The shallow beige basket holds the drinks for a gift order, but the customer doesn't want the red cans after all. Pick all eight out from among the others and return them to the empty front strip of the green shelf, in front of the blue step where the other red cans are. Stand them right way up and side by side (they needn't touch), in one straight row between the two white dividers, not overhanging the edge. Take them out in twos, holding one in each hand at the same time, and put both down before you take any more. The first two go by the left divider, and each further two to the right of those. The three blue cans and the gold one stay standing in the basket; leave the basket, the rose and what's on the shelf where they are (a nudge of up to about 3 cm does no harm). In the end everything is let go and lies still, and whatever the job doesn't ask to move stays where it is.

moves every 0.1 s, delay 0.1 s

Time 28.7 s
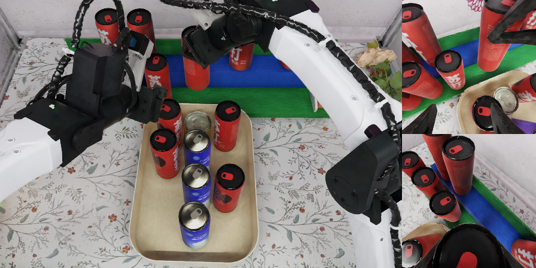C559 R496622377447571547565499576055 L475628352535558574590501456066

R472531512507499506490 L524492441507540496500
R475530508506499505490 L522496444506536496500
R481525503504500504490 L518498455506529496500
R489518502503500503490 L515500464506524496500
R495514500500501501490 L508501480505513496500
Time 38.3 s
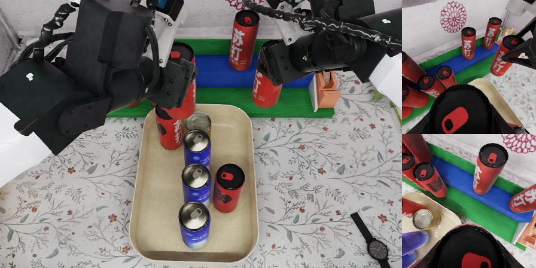C559 R536615360468575558587499549055 L493600345541555573587499451055

R529499536507502502490 L526475572513468488490
R524501530504502502490 L522485569514469488490
R520500523503501502490 L520493567514469488490
R510486515506499503490 L512500557513471489490
R501476510509497503490 L507503550513472489490
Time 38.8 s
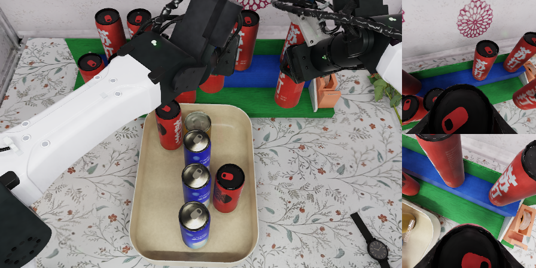C559 R551626368475580555591500542055 L507614370517555582598499480055

R494471508510496503490 L499505535513475489490
R492471508510496503490 L496503525514476489490
R493471508510497503490 L496498517515480489490
R494472508510497503490 L497499513515483490490
R495475506509497503490 L498500510512489493490
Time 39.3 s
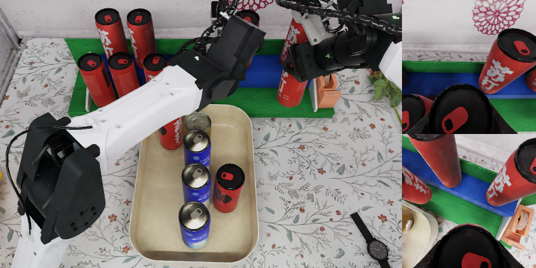C559 R551625369474579556591500542055 L510631380501554584600495501055

R496480505508498502490 L499499510510493496490
R497483503506499502490 L497498508507495499490
R499485502505500501490 L496497506506496501490
R500487500504500501490 L494499504504496502490
R500490500503500500490 L493503502502496504490
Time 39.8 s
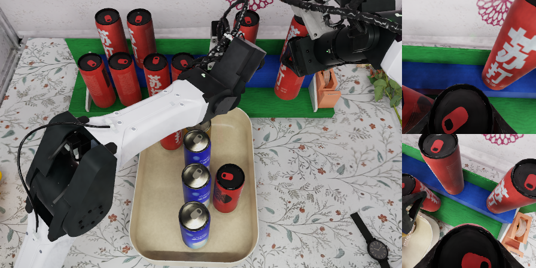C559 R550622371471576559590500544055 L510641379499554584600496504055

R500494499 L493502501502496504490
L493502501502496504490
R501503500 L492502502502496504490
R501504500 L492502502502496504490
R501503500 L493502502502496504490
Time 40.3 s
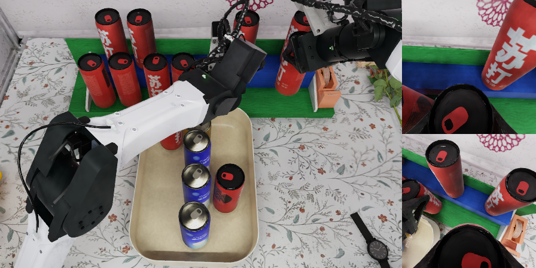C559 R550619371471574561590499544055 L510641379499554584600496504055

R501503500 L493502501502497504490
R501503500 L493502502501497503490
R501503500 L494502502501497503490
R501503500 L493502502500498502490
R501503500 L494502502
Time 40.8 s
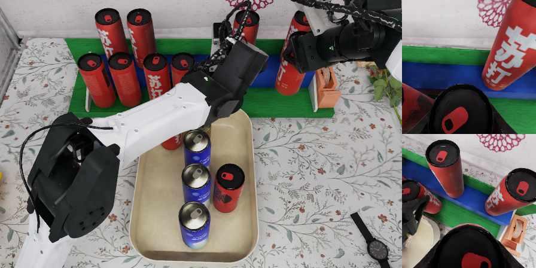C559 R550619371471574561590499544055 L510641379497552585600497505055

R500503500 L495502501
R500503500 L495502501
R501503500 L496502501
R501503500 L496502501
R501503500 L497501501
R500503500 L497501500
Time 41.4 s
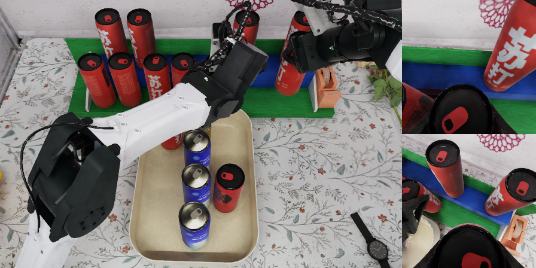C559 R550619371471574561590499544055 L510641379496552585600498506055

R500503500 L498501500
R500503500 L498501500
R500503500
R500502500
R500502500
R500502500
R500502500 L499501499499500501514
R500502500 L499501499499500501513
R500502500 L500501499499500501512
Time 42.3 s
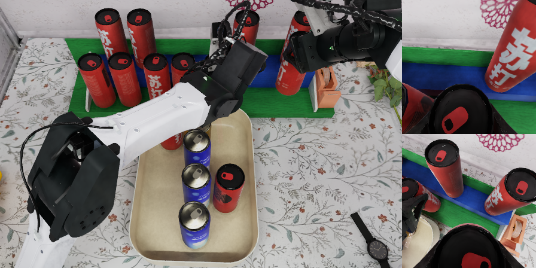C559 R550619371471574561590499544055 L509641380495552585600499507061

L503500499
L506499498
L506499498
R495504502500499500490 L506489498503501499500
R489506504500497500490 L505480499505501500500
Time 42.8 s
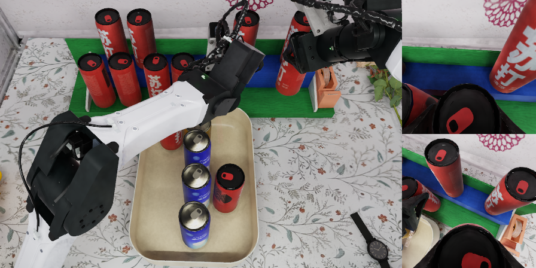C559 R550619371471574561590499544055 L508642380494553585600500508066

R481510507500495501490 L504463500509500500500
R473512509501492501490 L502447501514500500500
R466513512503490501490 L498435494518505498500
R462511514504489501490 L495425487521510495500
R461510515505488502490 L488420473524519491500
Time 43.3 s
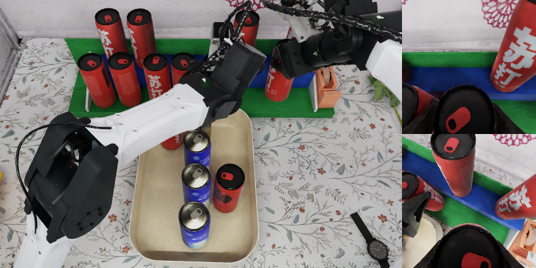C559 R543626372469576556587499549055 L506640379493549587600507505066

R460511516505487502490 L488418466527526487500
R463512515505488503490 L483431457526531486500
R465513514505489503490 L481443454524535487500
R471513513504490503490 L483460450520536488500
R475513512504491502490 L486470447517536489500
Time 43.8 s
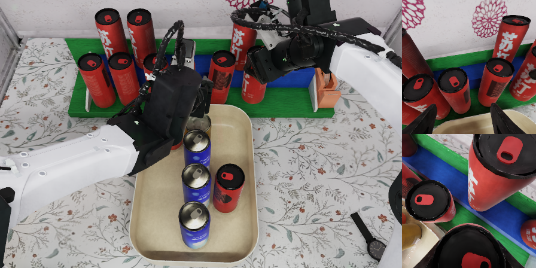C559 R531635376462576552580499560055 L491630362518536592598505479066

R483511511505494503490 L491478452514532490500
R489510508505496503490 L494485458512528491500
R492508503503497502490 L497491475509516493500
R495512498500498501490 L497499488505505494500
R496511497 L503491496505502494500
